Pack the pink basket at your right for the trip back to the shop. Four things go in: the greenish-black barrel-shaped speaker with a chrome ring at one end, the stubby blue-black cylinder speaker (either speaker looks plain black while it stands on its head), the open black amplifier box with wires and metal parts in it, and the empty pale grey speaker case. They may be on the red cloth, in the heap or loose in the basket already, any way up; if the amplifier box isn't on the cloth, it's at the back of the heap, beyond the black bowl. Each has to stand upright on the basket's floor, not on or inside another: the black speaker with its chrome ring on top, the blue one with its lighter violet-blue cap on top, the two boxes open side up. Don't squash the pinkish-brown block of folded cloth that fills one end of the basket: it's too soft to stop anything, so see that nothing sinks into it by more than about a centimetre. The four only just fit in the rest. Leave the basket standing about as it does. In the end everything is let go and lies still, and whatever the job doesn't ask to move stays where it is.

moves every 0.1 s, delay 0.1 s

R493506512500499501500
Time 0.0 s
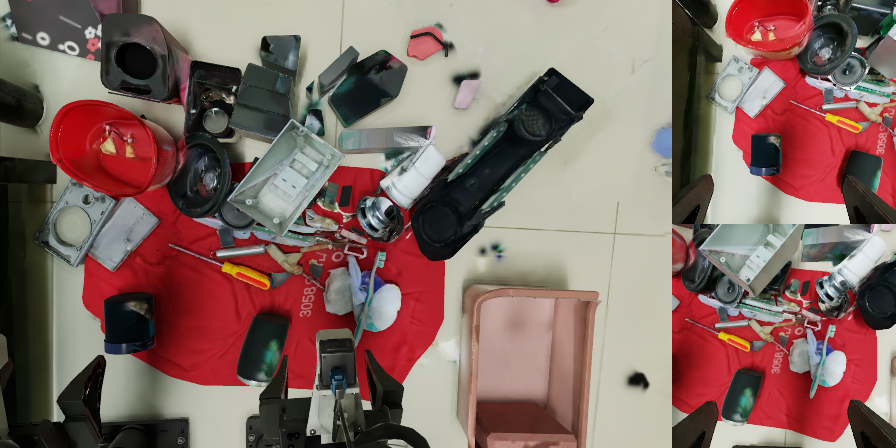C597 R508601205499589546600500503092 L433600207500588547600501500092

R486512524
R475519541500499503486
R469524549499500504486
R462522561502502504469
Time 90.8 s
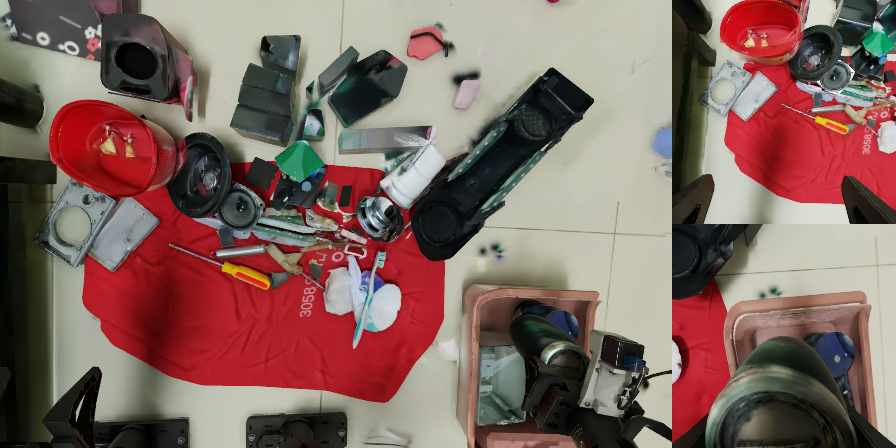C597 R592618193519592535598486485073 L434597205505586551600494499092

R496509495497498503490 L495513506495499507500
R496509495497498503490 L495513506495498507500
R497509496498498503490 L495513506495498507500
R498508497498499503490 L495513506495498507500
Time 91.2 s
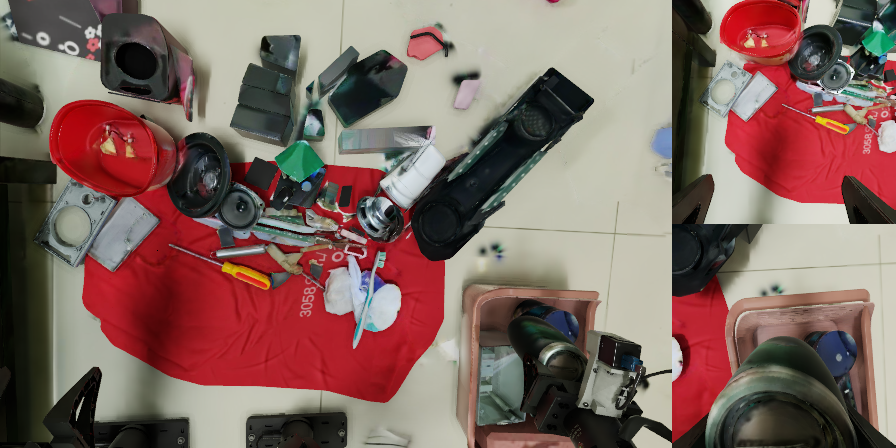C597 R591618193518592534598486486073 L434597205505586551600495499092

R498508498 L495513506495498507500
R499507499 L495513506495498507500
R500506499 L496512506496498506500
R500505499 L497509505497499504500
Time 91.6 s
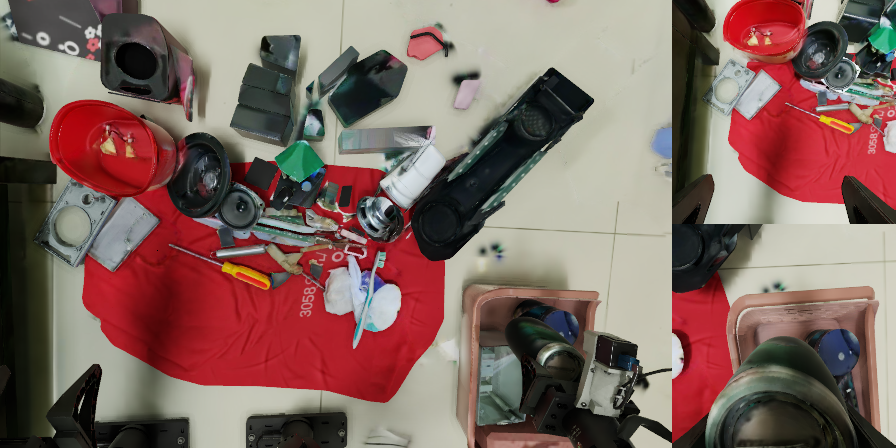C597 R591619192516593533598487486073 L434599206501588548600498500092

R500505499 L498506502498499502500
R500505499 L498504501
R500504499 L499504501
R500504499 L499504501
R500504499 L499504501
R500504499 L499504501
R500504499 L499504501
R500504499 L499504501
R500504499 L499504501
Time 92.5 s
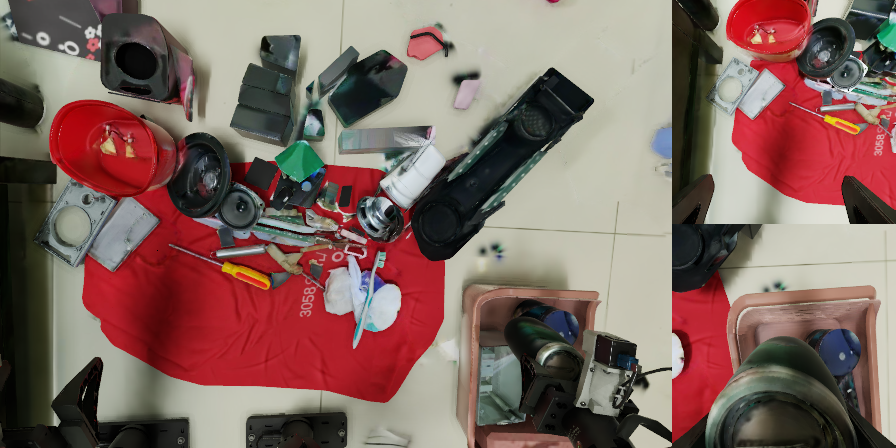C597 R591619192516593533598488486073 L433600207500588548600500500092

R500504499 L499503501
R500504499 L499502500
R500503499
hold
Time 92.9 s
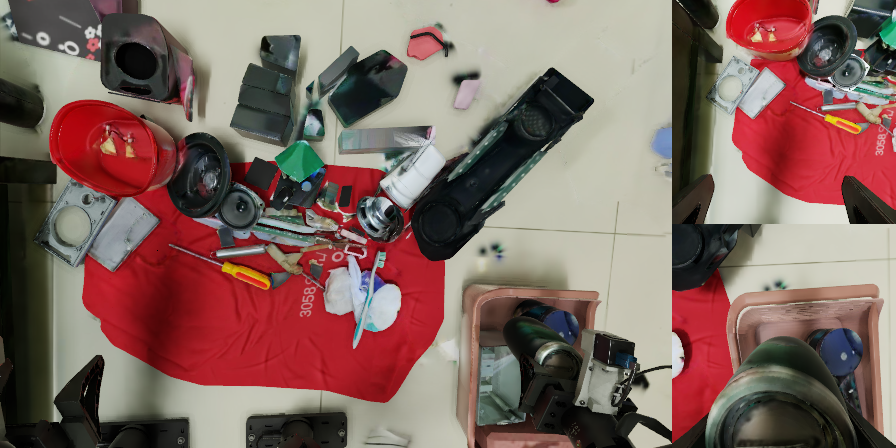C597 R591620192515593533598488487073 L433600207500588547600500500092

hold
R507516501499500503490
R515531503498500506490
R514549503496500510490
R508559504495499512490
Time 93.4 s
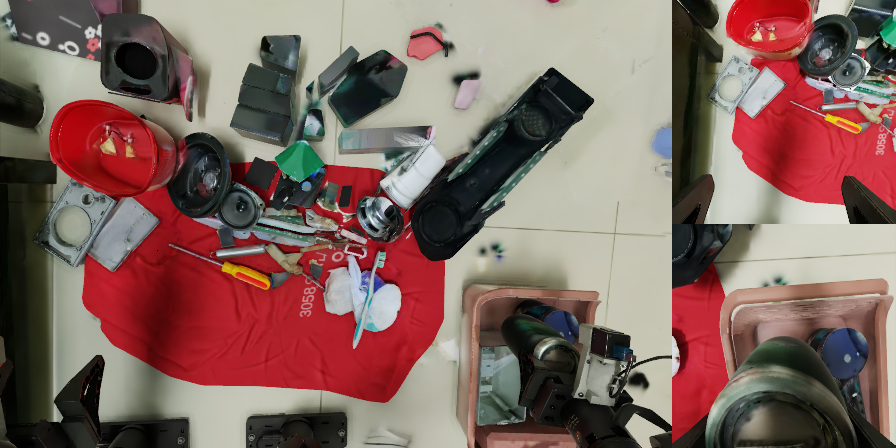C597 R594629193510595530599494486073 L433600207500588547600500500092

R502555504495499509490
R497555502493498509490
R495556501493499508490
R495553499495499505490
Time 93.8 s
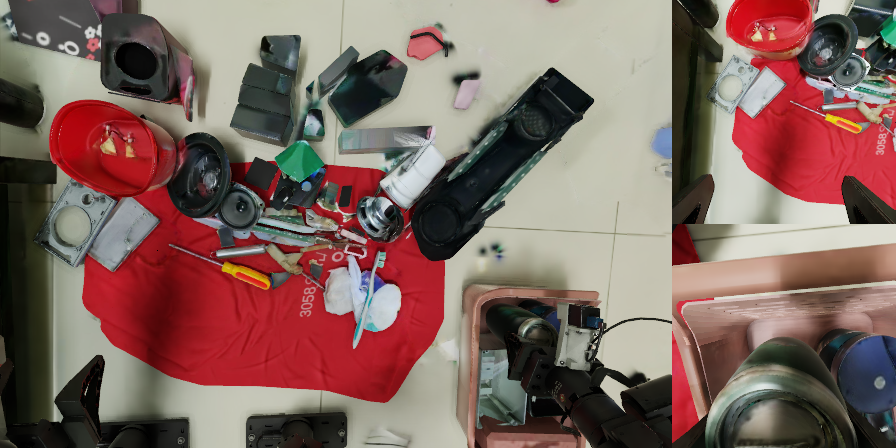C597 R596645193502597525599501487073 L433600207500588547600500500092

R493541500497499503490
R491532500498499503490
R492520500498499502490
R490519498497499503490
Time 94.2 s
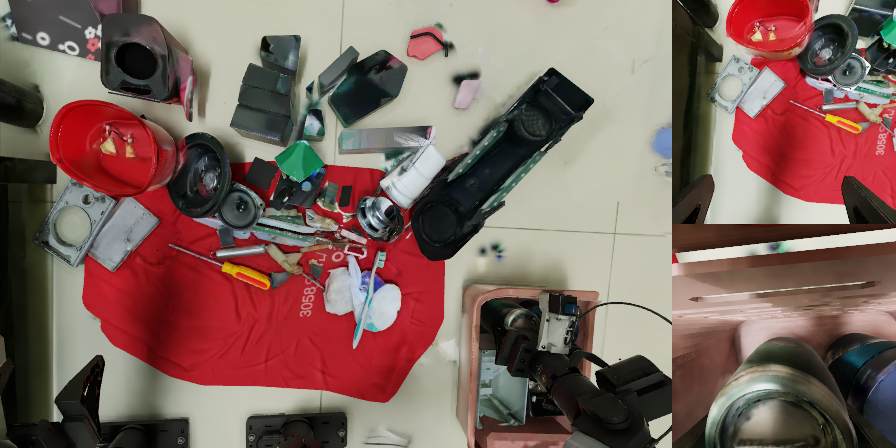C597 R597652193503597525599500487073 L433600207500588547600500500092

R492514498496499502490
R495509498496500501490
R495509498496500501490
R495509498496500501490
R495509498497500501490
R495509499497500501490
R494510499497500502490
R495509498496500501490
R495509498496500501490
R495510498496500501490
R495509499497500501490
R495509499497500501490
R494509499497500502490
R494509498497500501490
R495509498496500501490
R495510498496500501490
R495509498496500501490
R495509499497500501490
R495509499497500501490
R495509498497500502490
R495509498497500501490
R495509498496500501490
R495510498496500501490
R495510498496500501490
R495509499497500502490
R495509499497500501490
R495509499497500501490
R495509498496500501514
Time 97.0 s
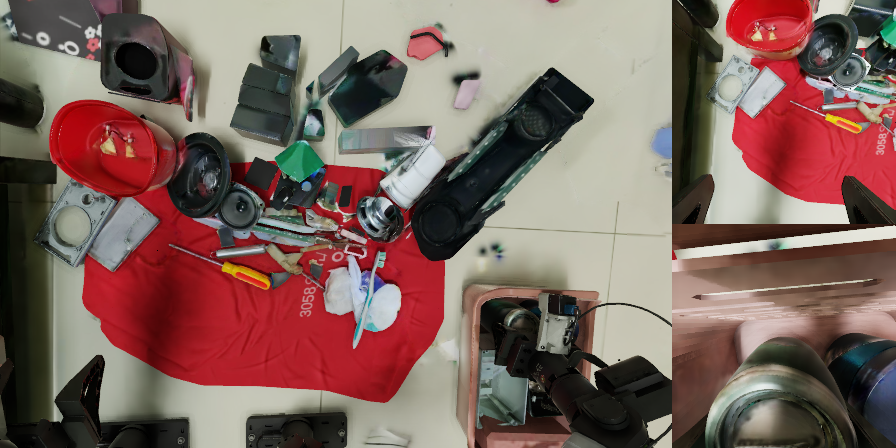C597 R597652193503597525599500487073 L433600207500588547600500500092

R495508498496500501511
R495509498497500501508
R494509499497500502500
R495497495497500501500
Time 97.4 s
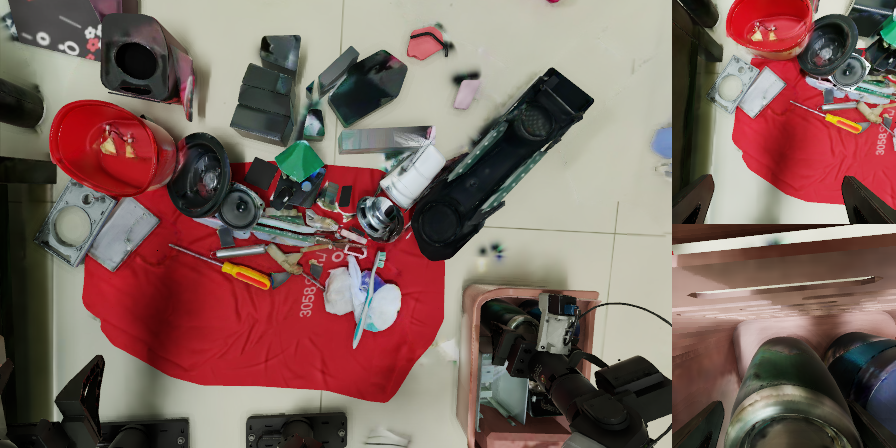C597 R597652193504597525599500487084 L433600207500588547600500500092

R497484491497500501500
R498477492497500501500
R500474496498499501500
R499469495498506499500
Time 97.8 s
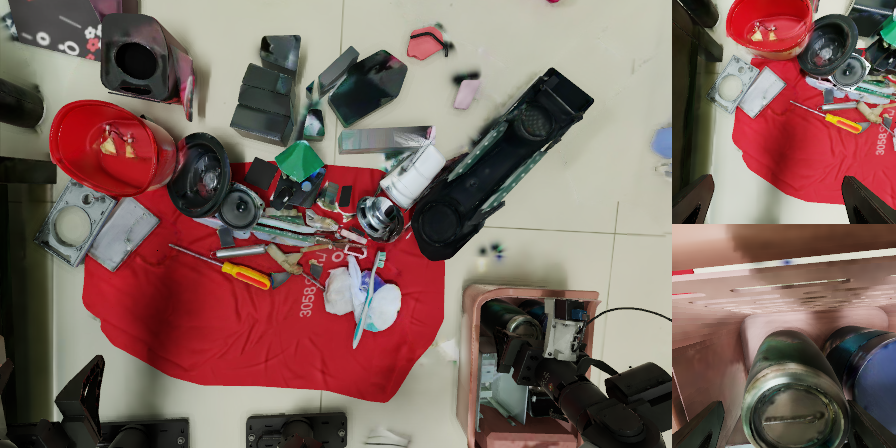C597 R596644192503597523599500487084 L433600207500588547600500500092

R498465494499512498500
R492470489498525499500
R487470486498536498500
R483465483499546495500
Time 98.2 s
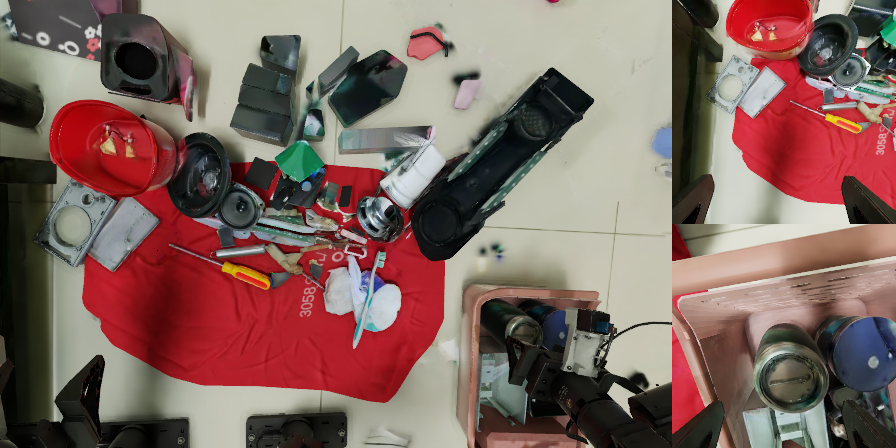C597 R595635190508597522596499471084 L433600207500588547600500500092

R480463481500552493500
R481465481502554492505
R481469481503555492505
R483475480505552492506
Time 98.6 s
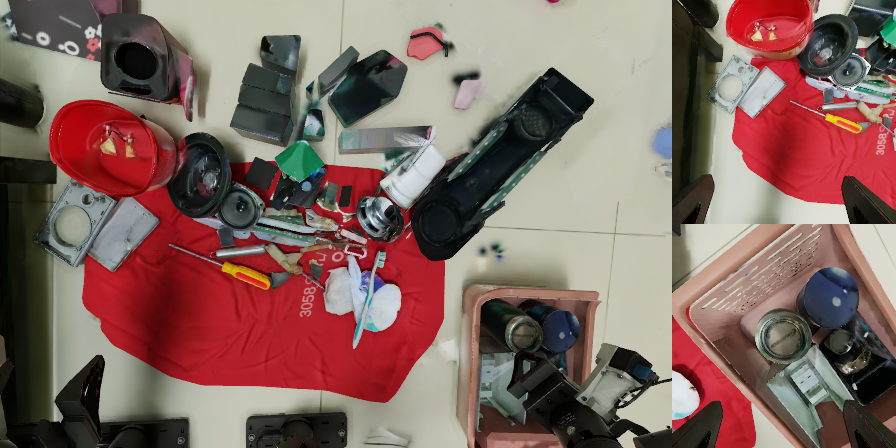C597 R590622184526595516570493429088 L433600207500588547600500500092

R485479480505549492500
R487483482505542492500
R489485484505537493500
R492485486505530493500
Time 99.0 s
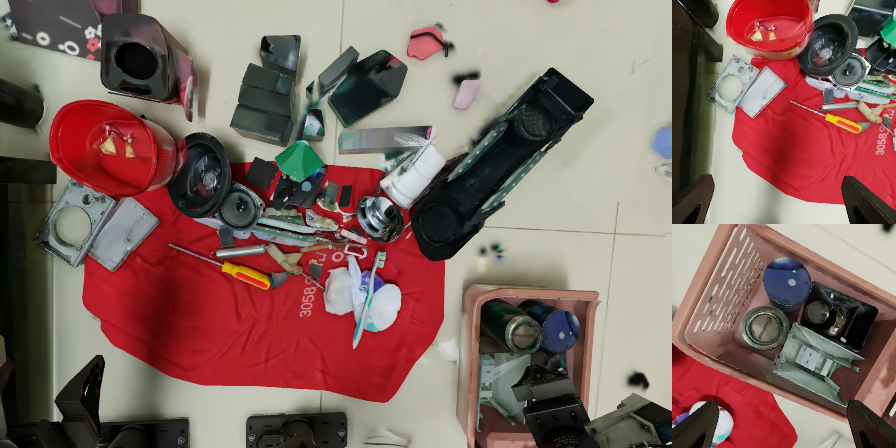C597 R587614179540591508531495405091 L433600207500588547600500500092

R494484487505525493500
R495490491502516495500
R495495494501510497500
R495500497499506498500
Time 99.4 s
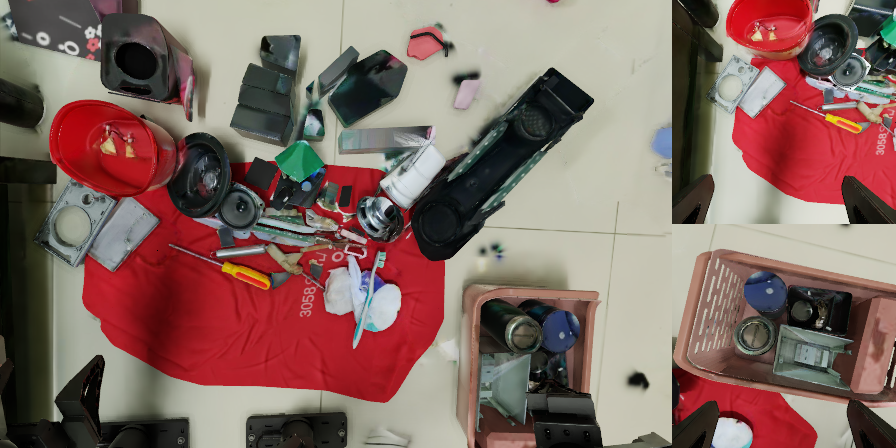C597 R587611177544590506517498401091 L433600207500588547600500500092

R495500497499504499500
R495500498498503499500
R495500498
R495500498
